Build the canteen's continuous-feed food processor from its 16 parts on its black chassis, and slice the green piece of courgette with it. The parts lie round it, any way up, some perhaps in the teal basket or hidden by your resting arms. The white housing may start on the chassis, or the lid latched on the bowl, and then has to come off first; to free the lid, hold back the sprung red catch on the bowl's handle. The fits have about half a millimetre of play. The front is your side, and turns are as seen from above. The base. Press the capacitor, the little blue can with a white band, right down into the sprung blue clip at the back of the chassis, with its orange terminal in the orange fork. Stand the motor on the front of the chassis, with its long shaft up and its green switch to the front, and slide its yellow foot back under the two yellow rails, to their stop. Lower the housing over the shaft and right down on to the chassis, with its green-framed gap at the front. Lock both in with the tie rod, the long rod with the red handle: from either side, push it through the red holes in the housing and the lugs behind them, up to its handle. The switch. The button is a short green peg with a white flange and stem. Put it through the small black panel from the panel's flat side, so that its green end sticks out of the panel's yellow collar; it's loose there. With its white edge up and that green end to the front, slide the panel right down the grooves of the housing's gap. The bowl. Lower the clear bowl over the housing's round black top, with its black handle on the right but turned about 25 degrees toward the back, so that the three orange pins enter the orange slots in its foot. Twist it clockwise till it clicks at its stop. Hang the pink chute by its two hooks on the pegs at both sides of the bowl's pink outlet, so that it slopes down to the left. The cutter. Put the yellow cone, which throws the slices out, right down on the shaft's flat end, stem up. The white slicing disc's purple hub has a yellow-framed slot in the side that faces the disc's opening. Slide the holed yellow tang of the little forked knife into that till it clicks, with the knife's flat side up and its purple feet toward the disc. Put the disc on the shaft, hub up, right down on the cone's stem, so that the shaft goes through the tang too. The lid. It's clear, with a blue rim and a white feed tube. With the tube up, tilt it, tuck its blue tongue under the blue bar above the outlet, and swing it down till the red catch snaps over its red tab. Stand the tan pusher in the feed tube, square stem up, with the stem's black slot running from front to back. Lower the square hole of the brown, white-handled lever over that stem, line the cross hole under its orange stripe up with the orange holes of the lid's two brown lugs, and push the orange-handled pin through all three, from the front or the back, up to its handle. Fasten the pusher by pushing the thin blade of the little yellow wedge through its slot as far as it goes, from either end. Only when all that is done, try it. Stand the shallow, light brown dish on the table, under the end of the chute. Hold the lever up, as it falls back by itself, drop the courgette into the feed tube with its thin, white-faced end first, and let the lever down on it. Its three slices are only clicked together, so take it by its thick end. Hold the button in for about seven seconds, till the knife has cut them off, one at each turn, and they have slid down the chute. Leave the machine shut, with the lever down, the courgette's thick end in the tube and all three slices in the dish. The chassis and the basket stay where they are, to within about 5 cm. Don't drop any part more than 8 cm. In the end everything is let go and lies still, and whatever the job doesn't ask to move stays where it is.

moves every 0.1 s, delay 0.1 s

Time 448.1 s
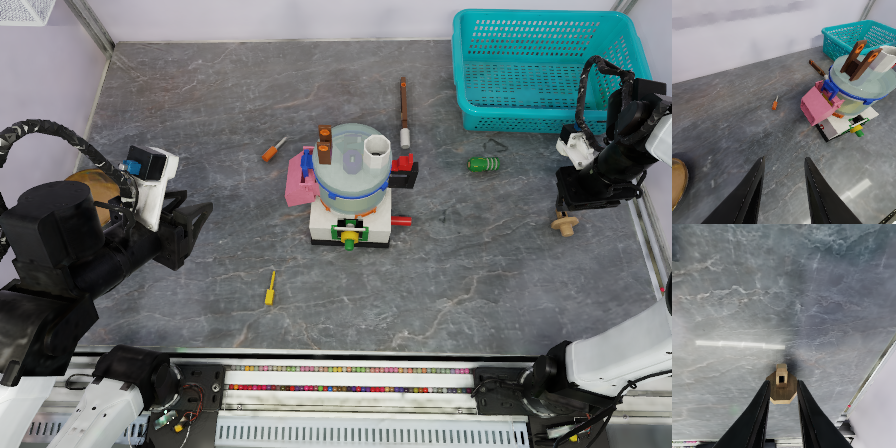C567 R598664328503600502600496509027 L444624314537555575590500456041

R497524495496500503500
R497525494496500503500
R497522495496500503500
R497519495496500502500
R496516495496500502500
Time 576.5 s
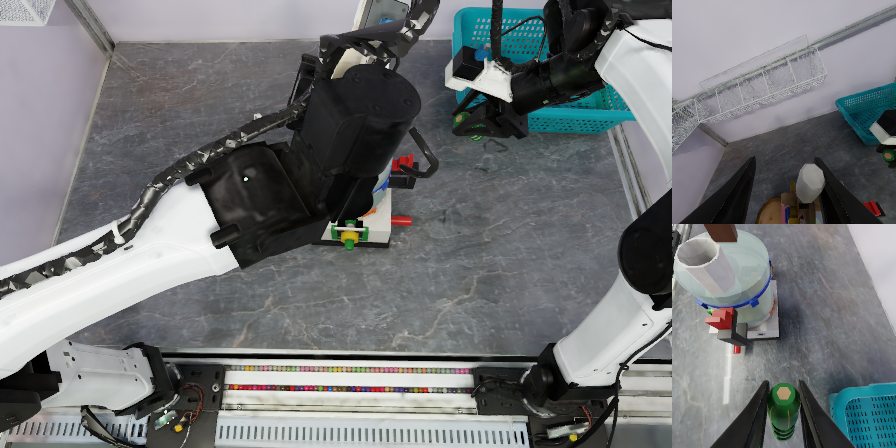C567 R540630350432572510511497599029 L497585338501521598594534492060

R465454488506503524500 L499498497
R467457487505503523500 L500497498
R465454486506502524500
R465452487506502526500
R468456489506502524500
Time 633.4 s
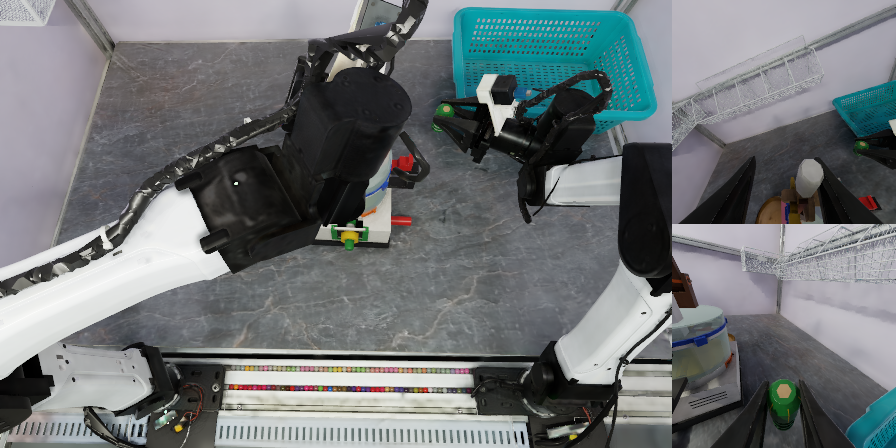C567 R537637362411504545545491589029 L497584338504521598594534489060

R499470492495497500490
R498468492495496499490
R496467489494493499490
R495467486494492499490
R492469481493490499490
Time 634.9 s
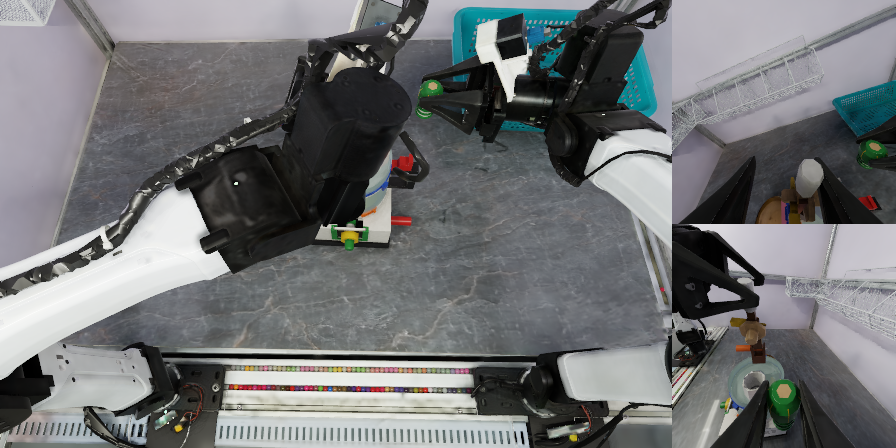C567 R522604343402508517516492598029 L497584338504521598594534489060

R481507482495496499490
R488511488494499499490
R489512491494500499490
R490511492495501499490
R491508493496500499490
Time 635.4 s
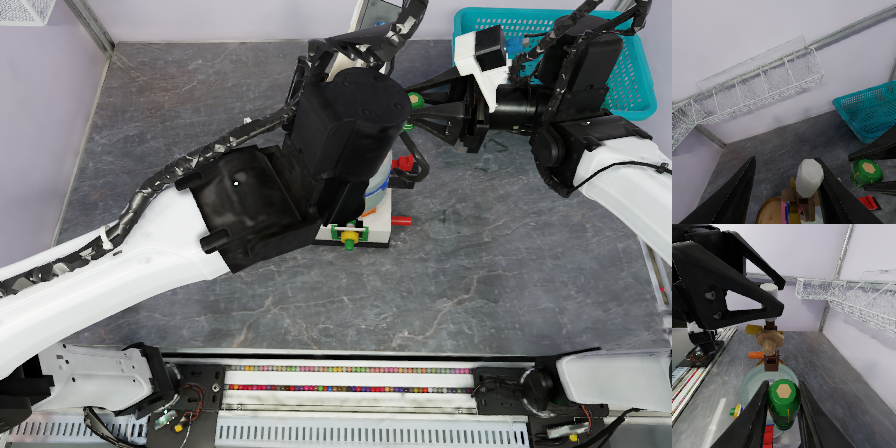C567 R516604337401508511511493599029 L497584338504521598594534489060

R491507493496500499490
R492507494496501499490
R493508494496501499490
R493508494496501499490
R493508494496501499490
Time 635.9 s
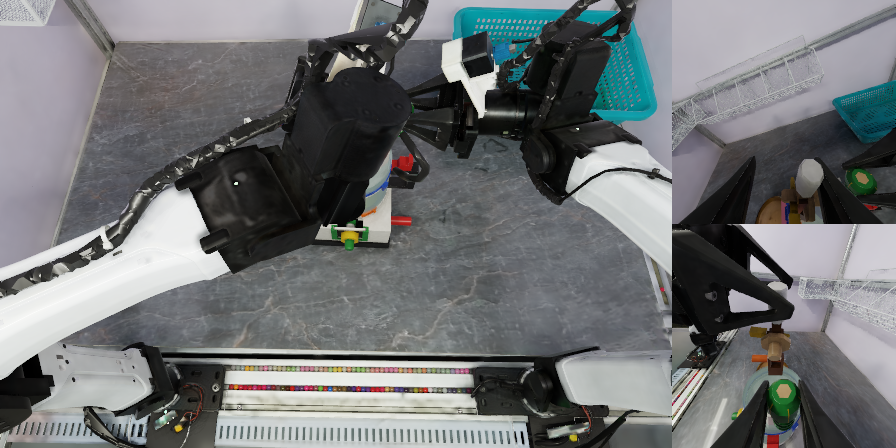C567 R513605336401508510510493599029 L497584338504521598594534489060

R492509494496501499490
R493509494496501499490
R495508496496501500490
R497507497496501500490
R498507497496501499490
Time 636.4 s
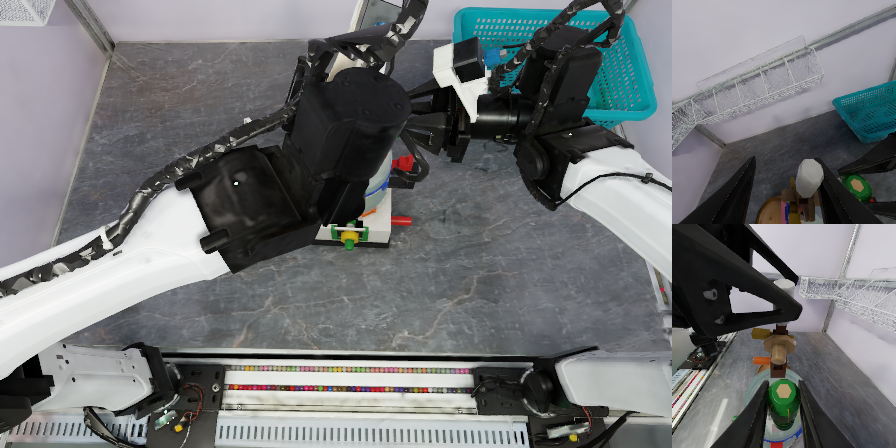C567 R511605334401508510509493599029 L497584338504521598594534489060

R498506497496501499490
R498507497496501499490
R498507497496501499490
R499507497497501499490
R500505499
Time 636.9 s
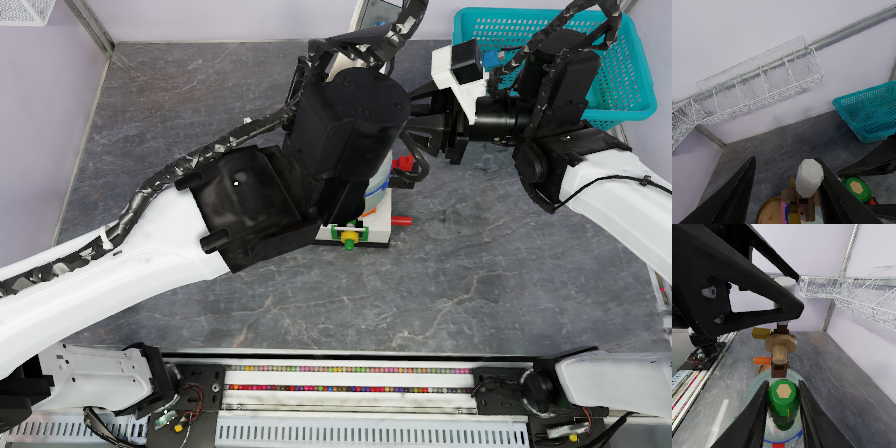C567 R511606334401509510510494599029 L497584338504521598594534489060

R500503500
hold
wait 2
R498501499
R496502499499499500490
R495502499
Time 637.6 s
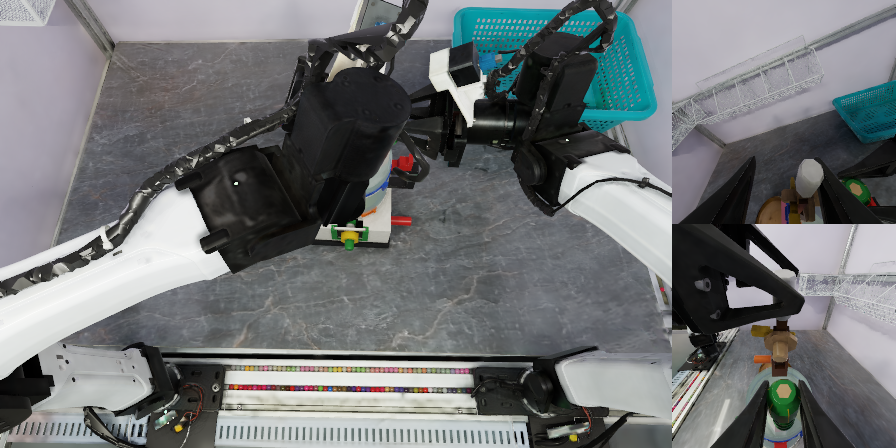C567 R510607334401509511511496599029 L497584338504521598594534489060

R494503501500498500490
R494503502
R494504503
R494505504500499499490
R495506505
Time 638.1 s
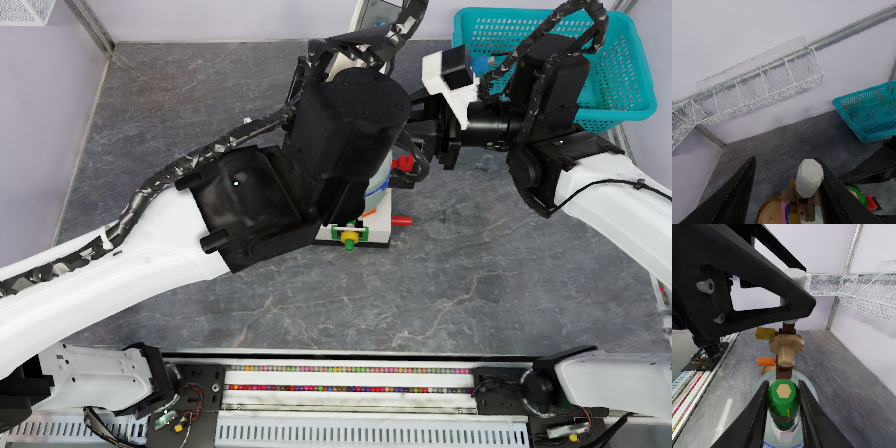C567 R508607332401510509509497600029 L497584338504521598594534489060

R495508506
R495508507
R495508507
R496507506
R497506506
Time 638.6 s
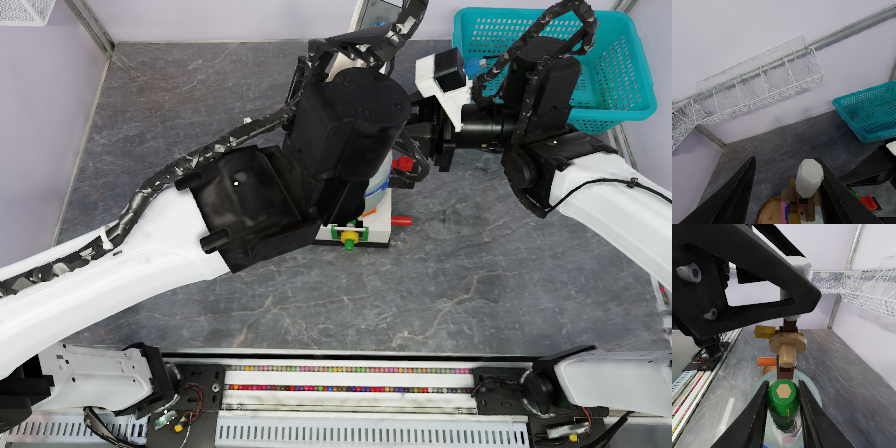C567 R507609332401510508508498600029 L497584338504521598594534489060

R498505506
R498505506
R498505506
R498505506
R499504505
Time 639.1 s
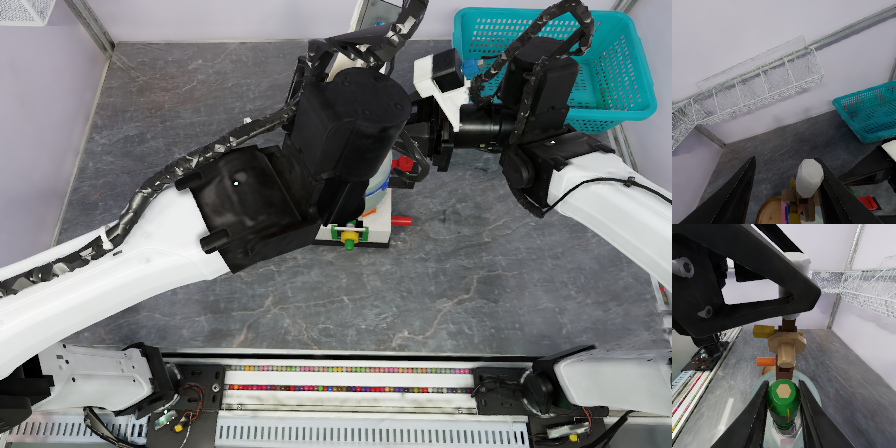C567 R507609333401511509508498600029 L497584338504521598594534489060

R499501503
R500498501
R500497501
R500498500
hold
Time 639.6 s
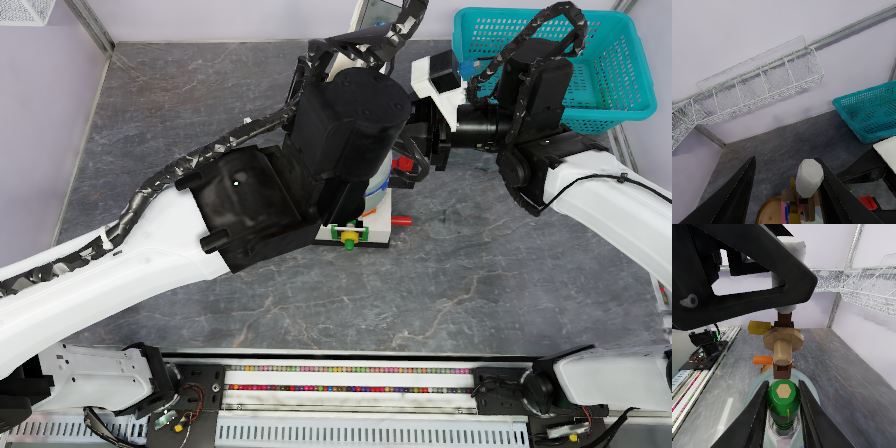C567 R506610334401511509508497600029 L497584338504521598594534489060

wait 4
R500500500
R500502500
R500503500
R500505500500500499490
R500509500
R500511500
R500514500
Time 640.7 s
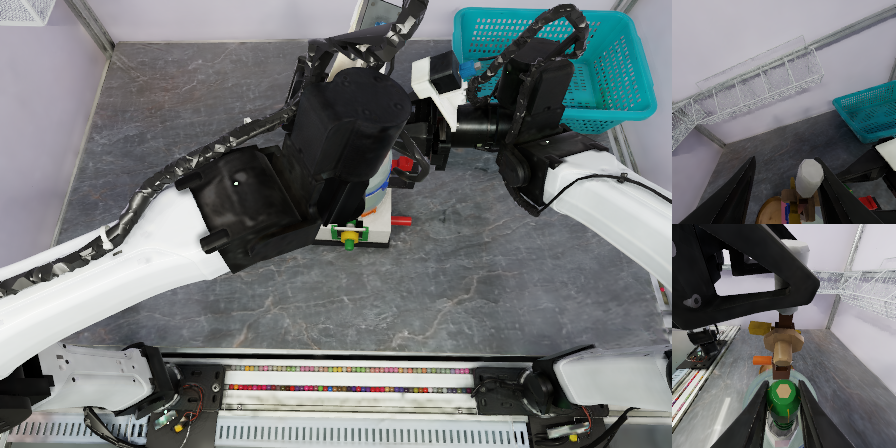C567 R506610334401510509508495600029 L497584338504521598594534489060

R500516500
R500518500
R500519499
R500519499
R500521500497501498490
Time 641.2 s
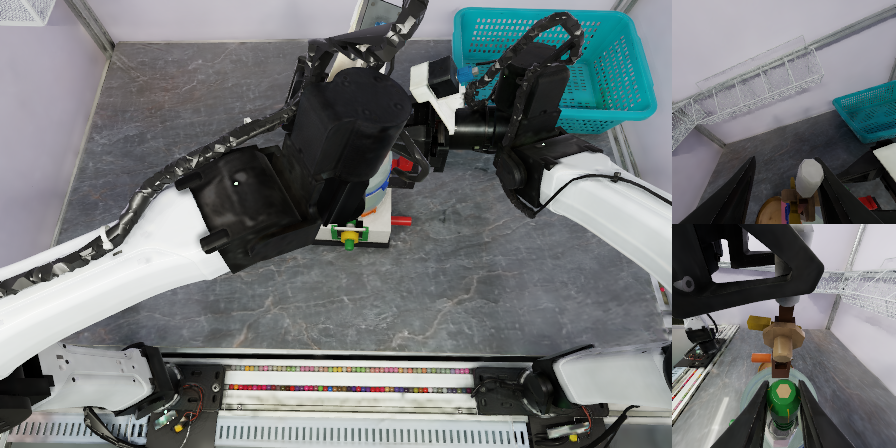C567 R506612334401510508508493599029 L497584338504521598594534489060

R500521500496501497490
R500521500495501497490
R500521500494501497490
R501521500494502497490
R501520501493502497490
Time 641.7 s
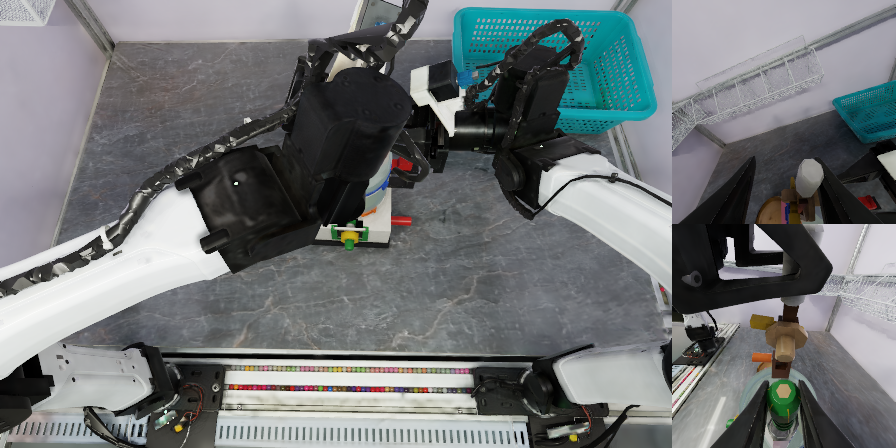C567 R506612334401509508507491599029 L497584338504521598594534489060

R501517500494502497490
R500511500496501498490
R500505499
R500502498
R500501498
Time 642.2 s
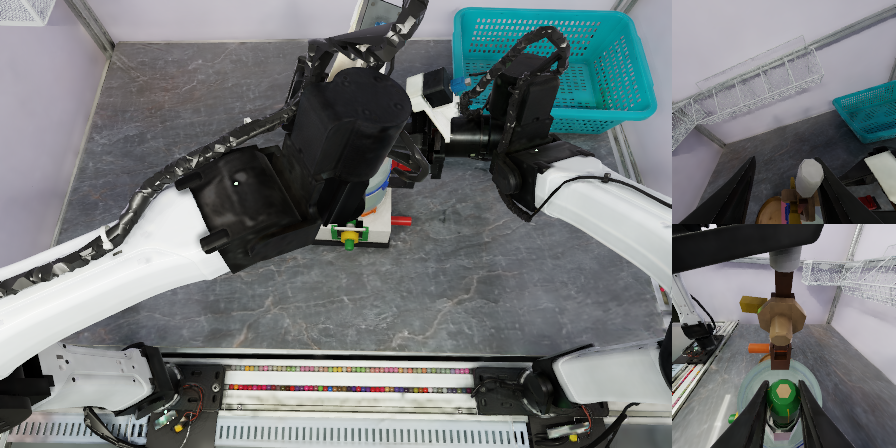C567 R506617334401512510509496599029 L497584338504521598594534489060

hold
R500499499
R500498499
R500498499
R500498499
R500498499
R500498499
R500498499
R500498499
R500498499
R500498499
R500498499
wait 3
R500499500500500500518
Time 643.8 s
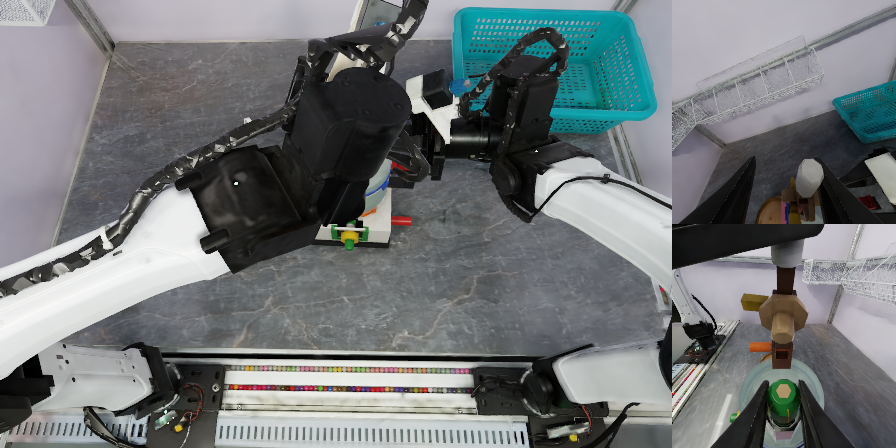C567 R506617334401513509509497600029 L497584338504521598594534489060

R500499500500500500518
R500499500500500500513
hold
hold
hold
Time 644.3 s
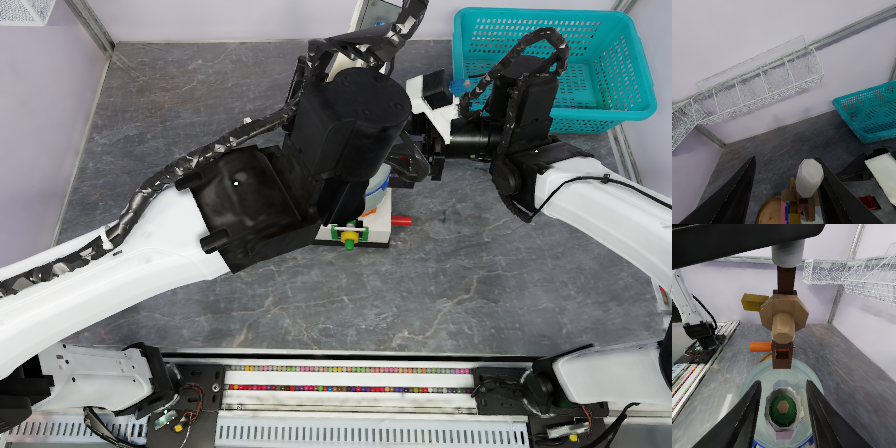C567 R506617334401513509508497600045 L497584338504521598594534489060

R500497500
R500496500
R508494501
R516491501
R516490501
R518487501
R517487501
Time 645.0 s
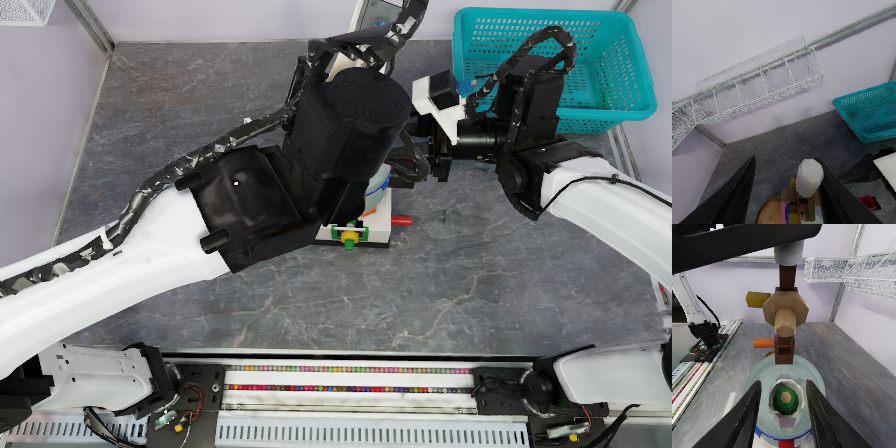C567 R509617333401513508508498600045 L497584338504521598594534489060

R517488501
R513490501
R511492500
R511492500
R513491501
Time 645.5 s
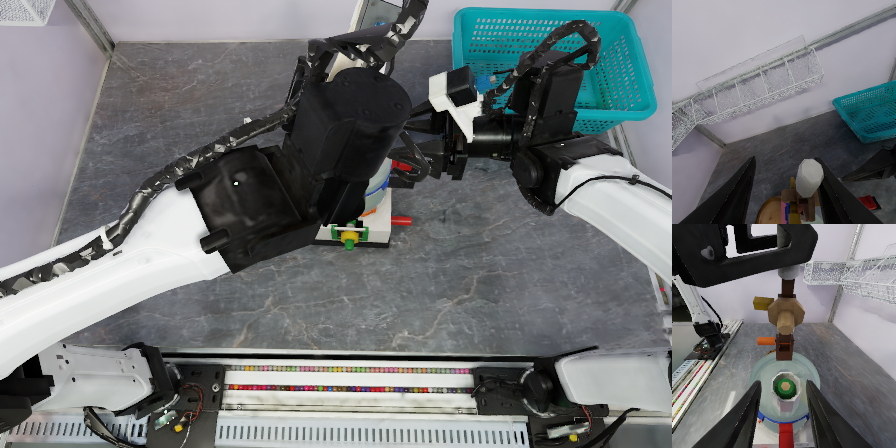C567 R513616332401513507507498600045 L497584338504521598594534489060

R513490502
R513490501
R510492501
R508493501
R505494501
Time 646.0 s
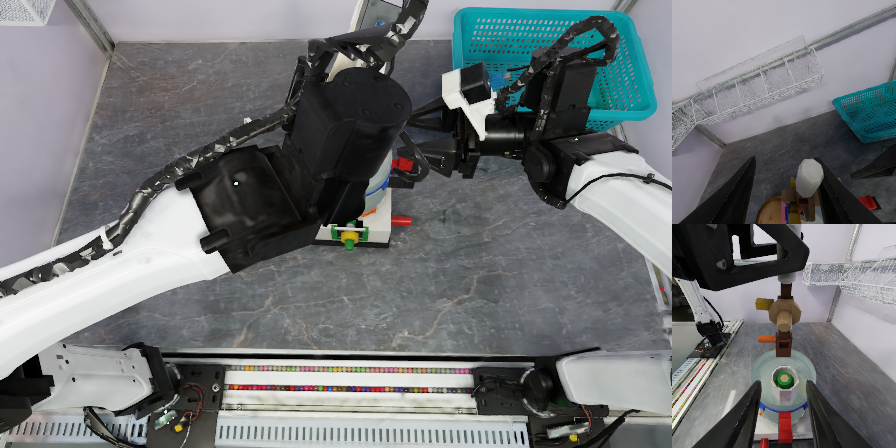C567 R516614333401513508507498600045 L497584338504521598594534489060

R505493501
R505493502
R505493502
R504494502
R502496501
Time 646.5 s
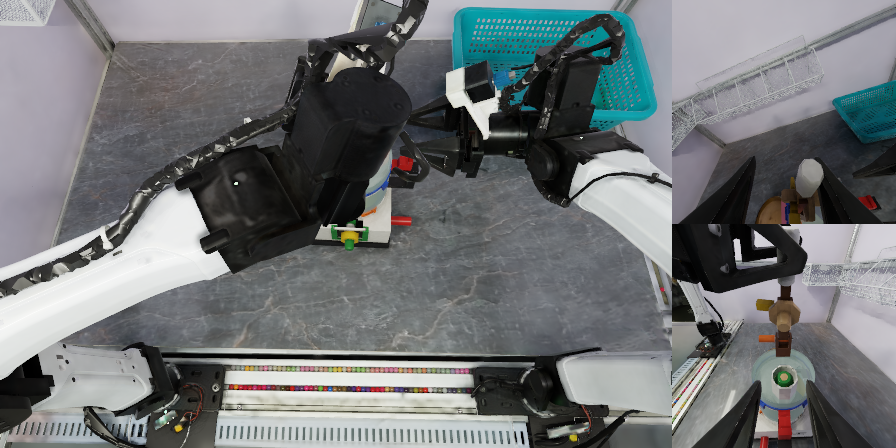C567 R517614333401513508508497600045 L497584338504521598594534489060

hold
hold
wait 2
R515500499500505498500
R530500497499510496500
R536500496499512496500
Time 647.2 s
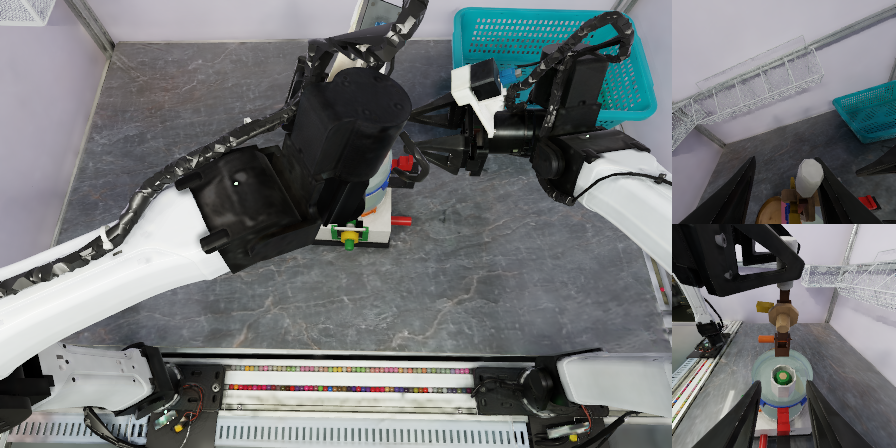C567 R520612333401513510510496599045 L497584338504521598594534489060

R538506492497513494540
R537518490494514493540
R537525490491514493530
R539529488490514493511
R539530487490514493506
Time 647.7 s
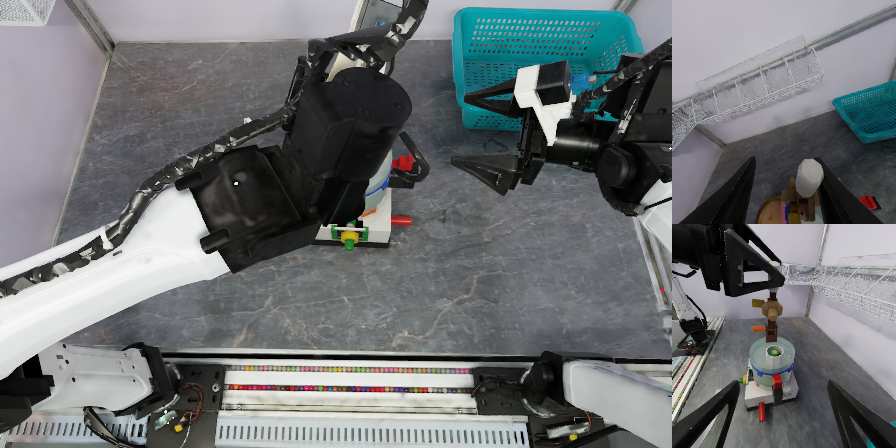C567 R537608330406517529528492596092 L497584338504521598594534489060

R538532486490514494500
R537532483490513495500 L507502500500501504500
R537532483490512495500 L514504499501502508500
R534530484490511496500 L517505499501502511500
R533529483490510497500 L525508499502503515500
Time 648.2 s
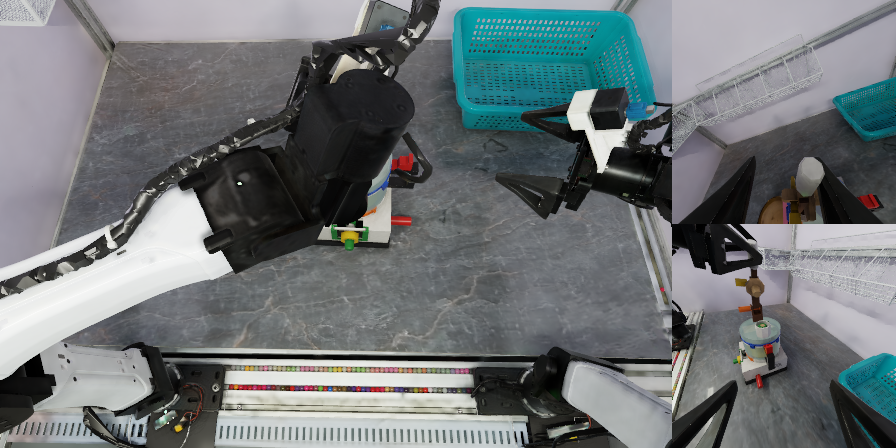C567 R554613326414524546546495589095 L498586337504521598592538488060

R533526482490509498500 L529507499502503517500
R521521486492506499500 L530507500503503519500
R507516490493501500500 L530508500503503520500
R497511493494498500500 L528510500503502520500
R497510496494498501500 L526511500503502520500
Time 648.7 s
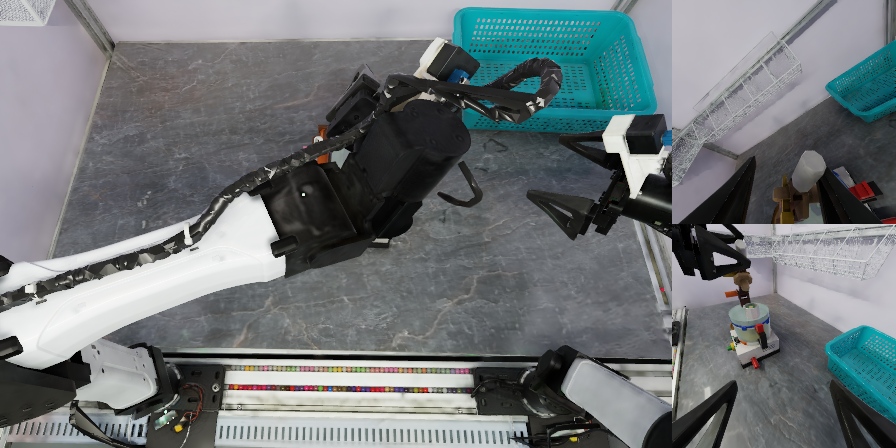C567 R565618322421528555556497583095 L509593337505522597578560482060

R498509498495499501500 L524513500504502520500
R498509499495499501500 L523515500504503520500
R498508499495499501500 L521517500504503520500
R498507499496500500500 L519520500503503520500
R498505499 L515522500503502518500
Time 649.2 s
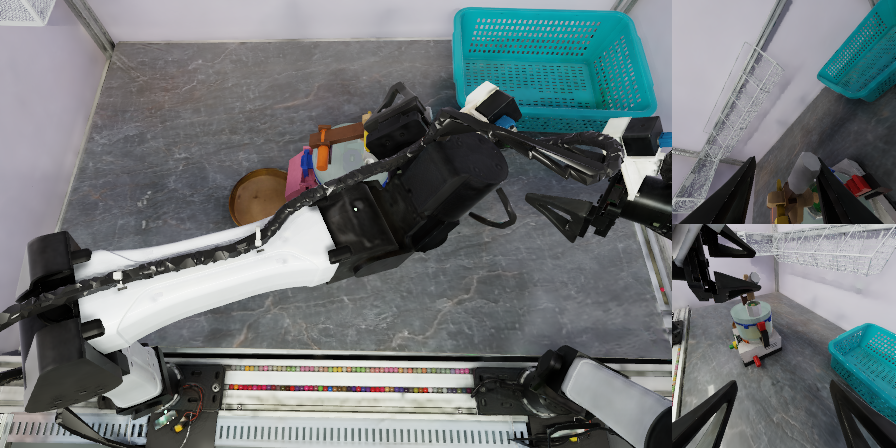C567 R565619321420529553555499583095 L519602336505522598557580480060

R498502499 L512523500503502517500
R499501499 L509522499502501514500
R499501498 L507520499502501512500
L504512490501500508500
L502507483501500505500
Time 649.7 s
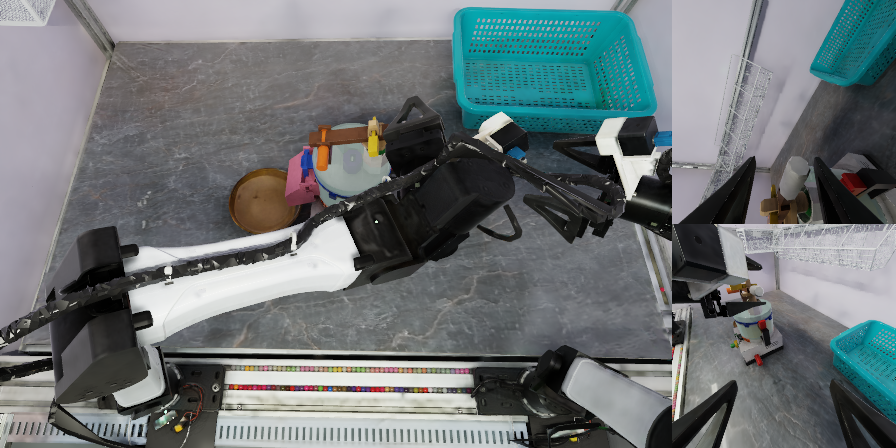C567 R565620321420530552555501583095 L522609336504520598540589480060

L502504479
L499503484
L495501487
L493499489
L493498488
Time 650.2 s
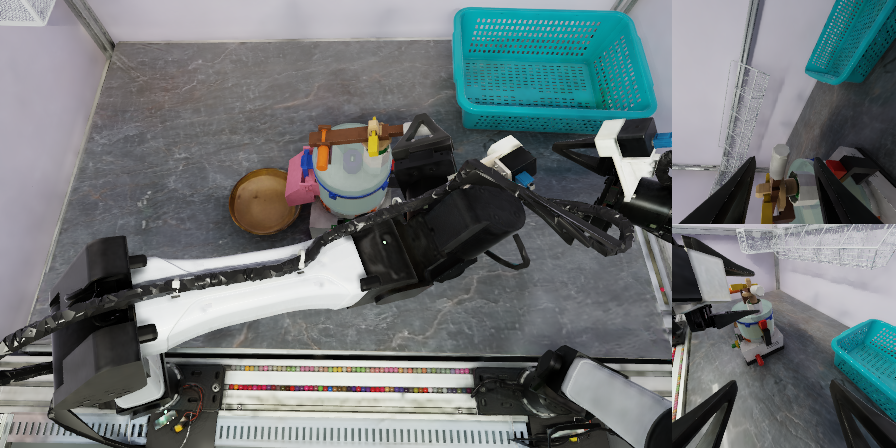C567 R564620321420530552555502583095 L524610331505520598536591480060

L494496486
L493495487
L492493487500498498500
L491492488500498497500
L491491491501498497500
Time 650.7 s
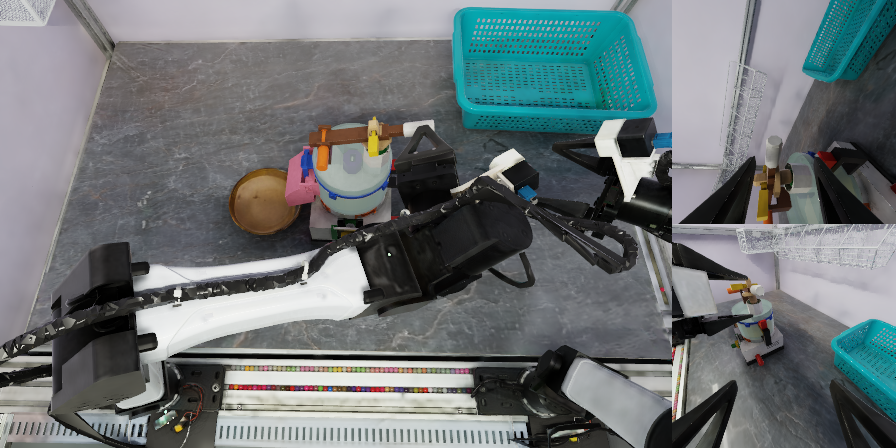C567 R564620321420530552555501583095 L525612327505520598534592479060

L491490494501498497500
L491491495501498497500
L491492496501498497500
L492492496501498497500
L492492496501498498500
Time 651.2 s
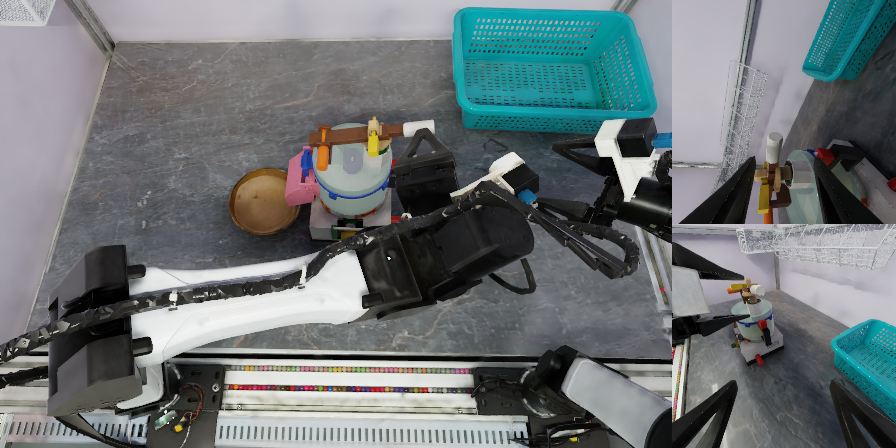C567 R564620321420530552555501583095 L524611326505520598535591479060

L494492497
L496495498
L498500499
L499502500
L500503500
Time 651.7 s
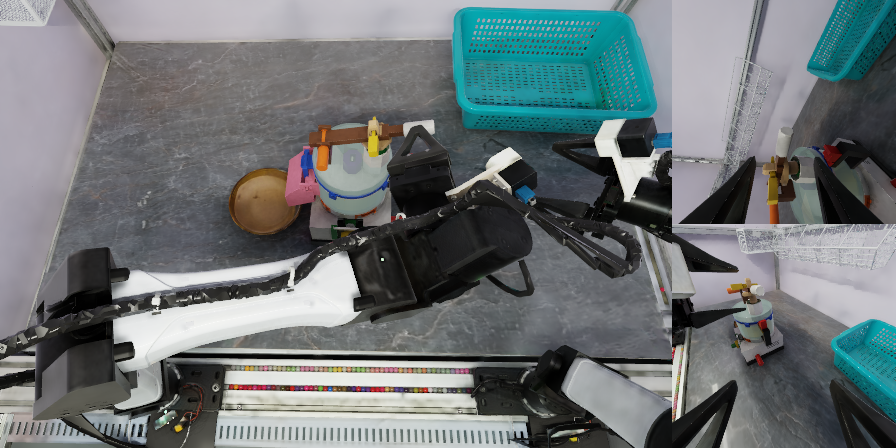C567 R564620321420530552555501583095 L522609325503519598537591481060

hold
hold
hold
L492496498498500492460
L483491496497500484460
L473489493496500477460
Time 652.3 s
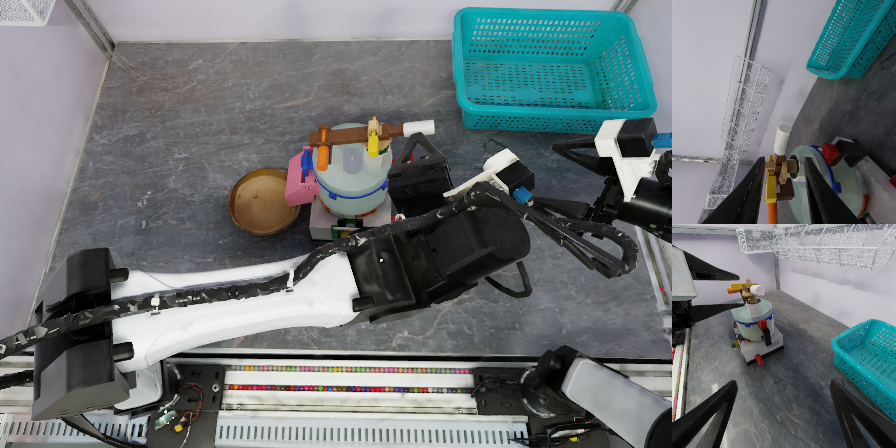C567 R564620321420530552555501583095 L521609325503520598539590481031

L469487491495501472479
L468492490494501470494
L469499489493501470500
L469506490492501471500
L469510490492501472500
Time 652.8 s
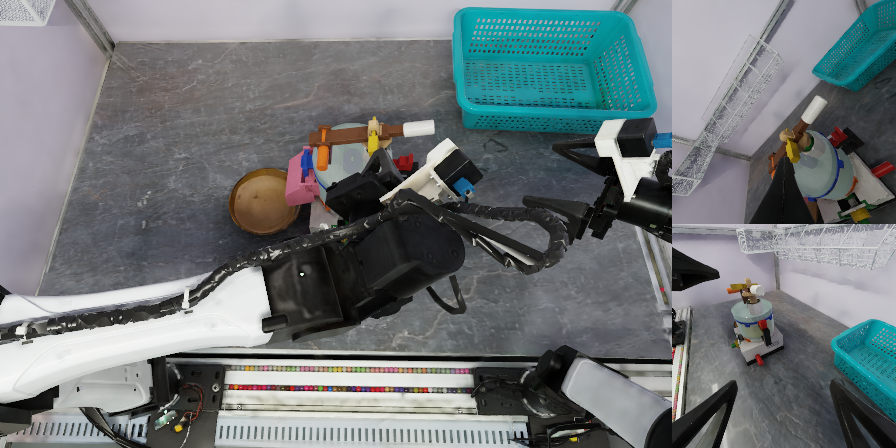C567 R564620321420530552555501583095 L507604319509523597566571477000

L471513491492501472500
L474514492492501472500
L478517495491500471500
L483517498491500471500
L493512500493501478500
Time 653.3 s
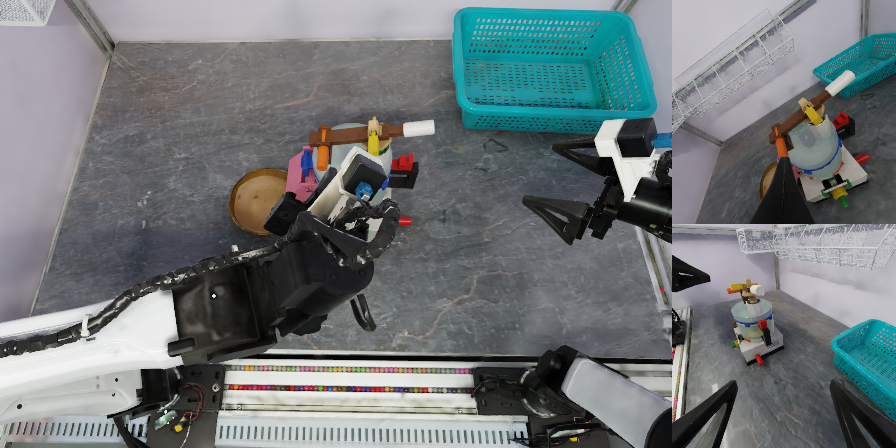C567 R564620321420530552555501583095 L492608315516527595586544473000

L498513503494501478500
L502513505494502478500
L502514506495501480500
L506509508495502482500
L510505508497502484500
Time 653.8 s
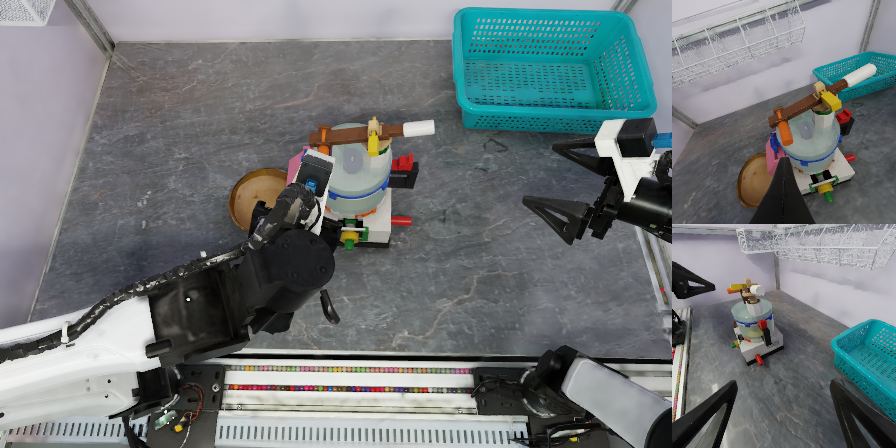C567 R564620321420530552555501583095 L487614316520531593594521473000

L511504508497502486500
L511506508497502488500
L511506508497502489500
L510508509497502489500
L510509508498502492500
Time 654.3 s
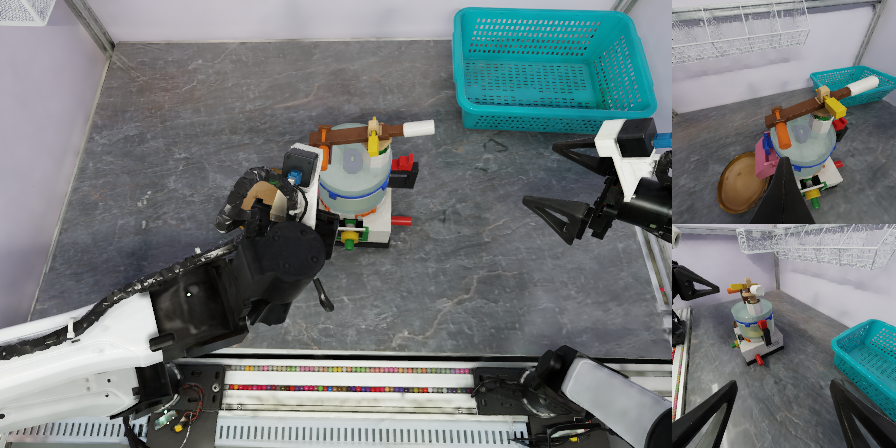C567 R564620321420530552555501583095 L487616318524531592596506473000

L510507506498502494500
L510505505499503497500
L510504504499503498500
L509504504
L508505504
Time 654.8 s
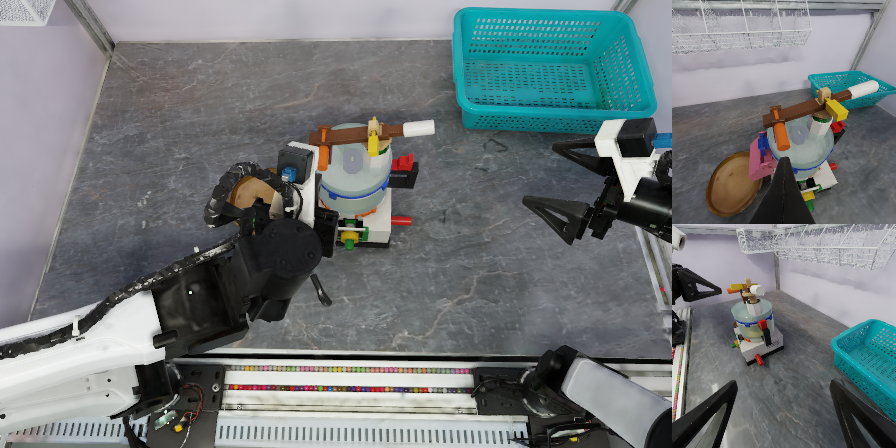C567 R564620321420530552555501583095 L488617318526531592596500473000

L506504504
L504502502
L502500501
hold
hold
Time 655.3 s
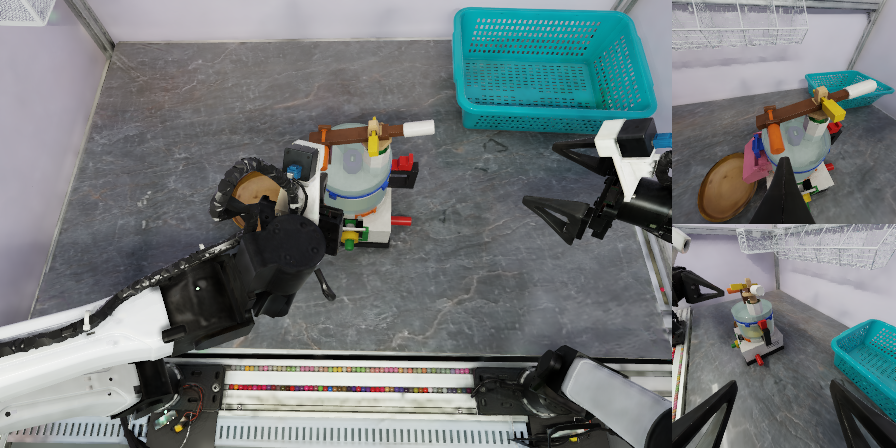C567 R564620321420530552555501583095 L490618319528531591596499471000

hold
hold
L499501501
L499501502
L499501503
L499501503501501500500
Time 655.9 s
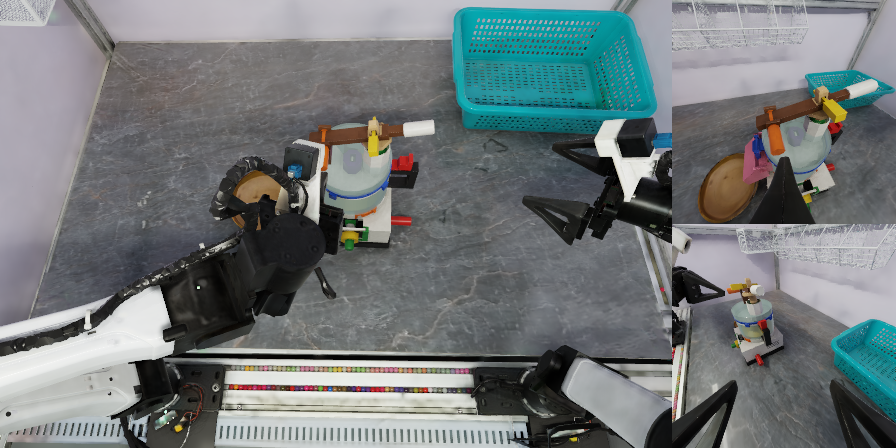C567 R564620321420530552555501583095 L490618320527531591596499471000

L500501502
L500500502
L501497502
L501497502
L501498502
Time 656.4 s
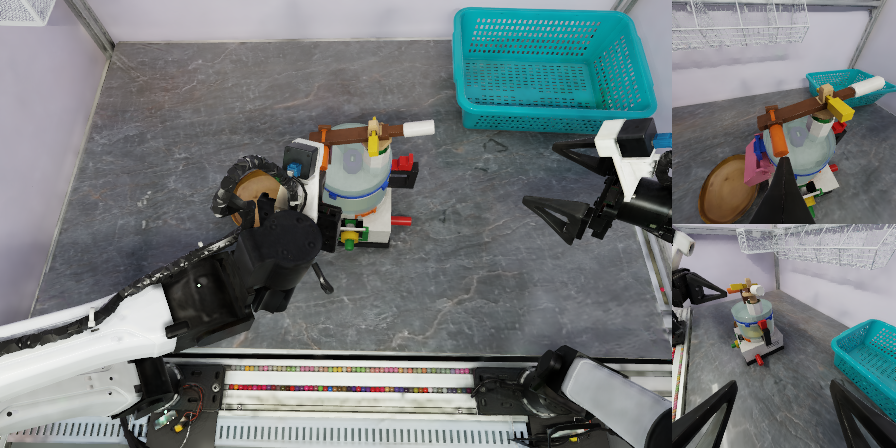C567 R564620321420530552555501583095 L489619321528531591596500471000

L501498502
L501499502
L501499502
L502498501
L501498501
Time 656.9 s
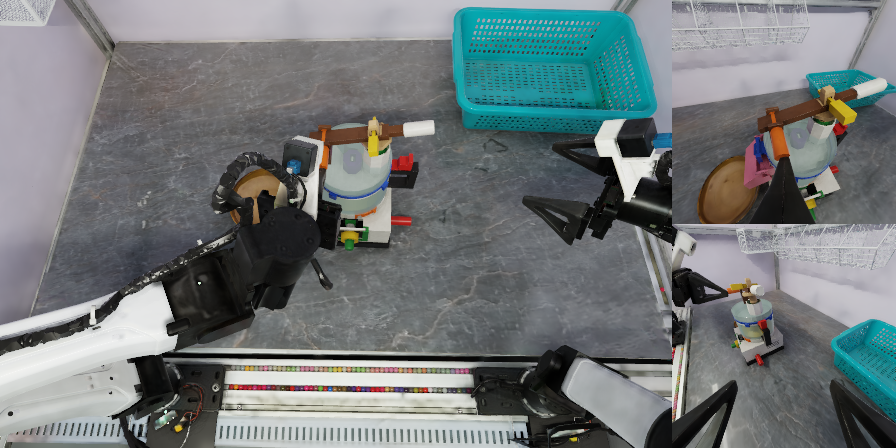C567 R564620321420530552555501583095 L489619322528531591596500471000

L501498500
L501497500
L501497500
L501497500
L501498500
L501498500
L501498500
L501498500
L501498500
L501498500
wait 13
L500500495
L500500490
L499500487
L497499485
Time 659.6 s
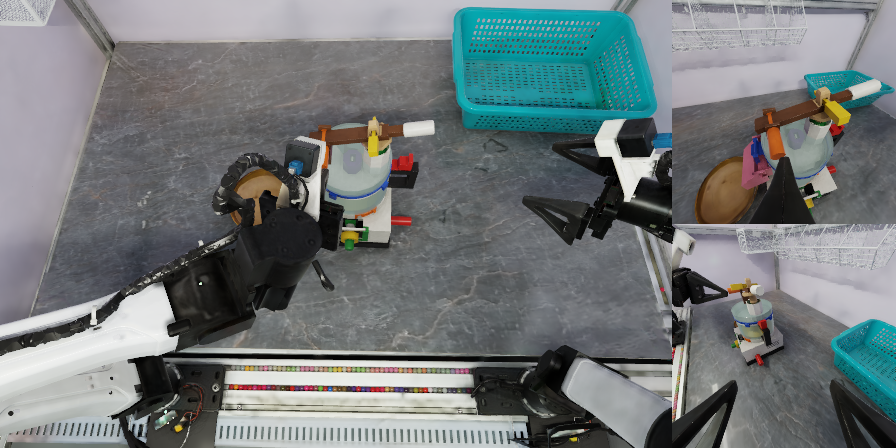C567 R564620321420530552555501583095 L490618321529530591595499469000

L496508477
L495515469
L495521466
L491535471499496503500
L491542478499495503500
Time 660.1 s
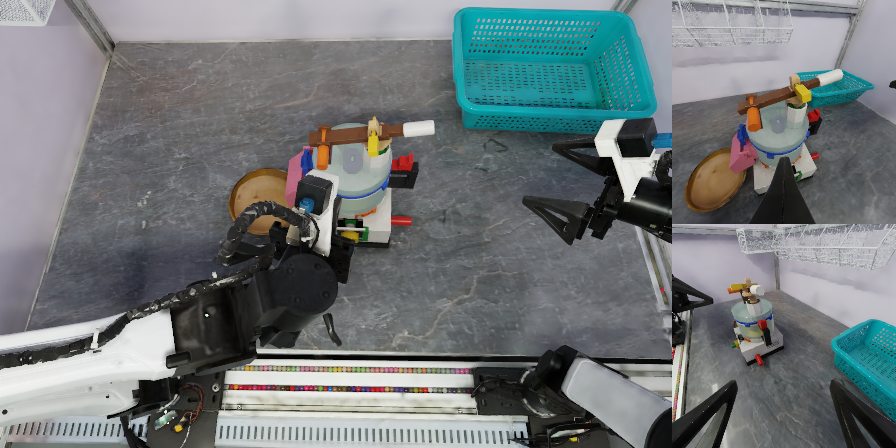C567 R564620321420530552555501583095 L495620310533529590594498466000

L492548481500495503500
L493537488500495502500
L495536491501495501500
L497536493501495499500
L499546490501496500500
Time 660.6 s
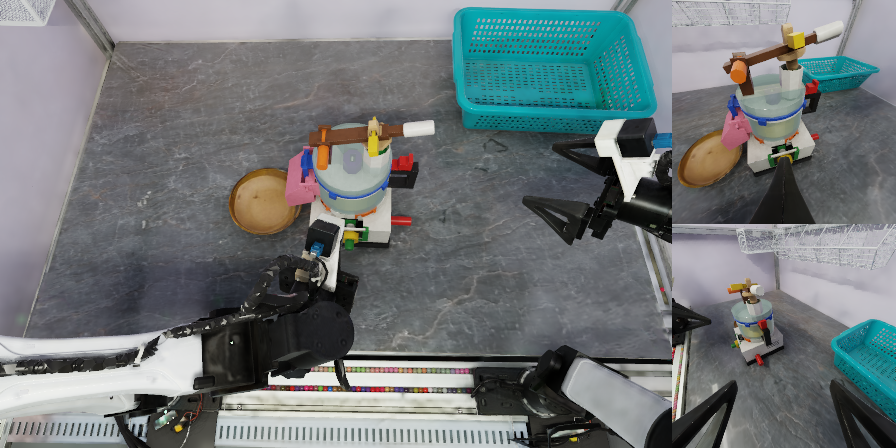C567 R564620321420530552555501583095 L496633303531531590594500467000

L496537492501497501500
L496533495501496499500
L497529498502496497500
L497534498502497499500
L494534497
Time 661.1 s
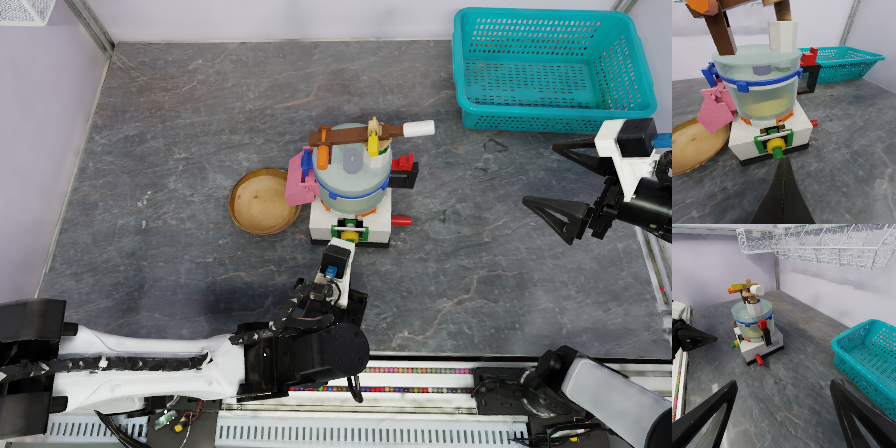C567 R564620321420530552555501583095 L499648301530531590595500468000

L493520498501497499500
L493514502501497499500
L492513505501497500500
L491516506501497502500
L490517506501498503500
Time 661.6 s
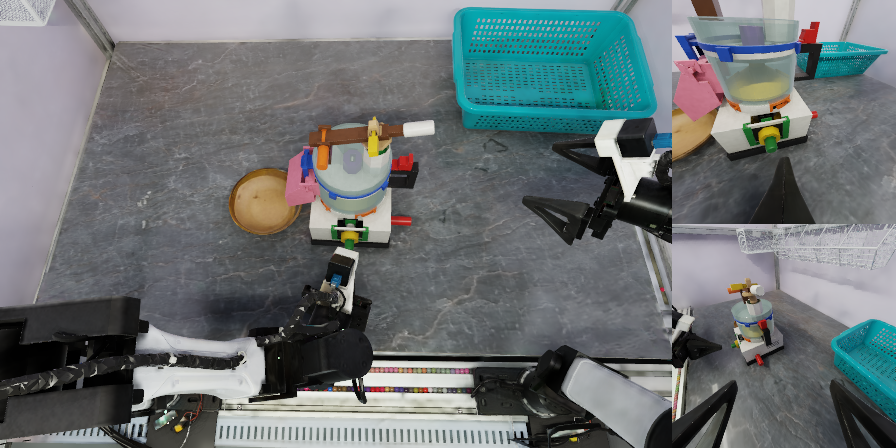C567 R564620321420530552555501583095 L501654301531530590595497468000

L490515506501498503500
L490516505501499504500
L490516504500499505500
L490517504500499505500
L490514502500500505500
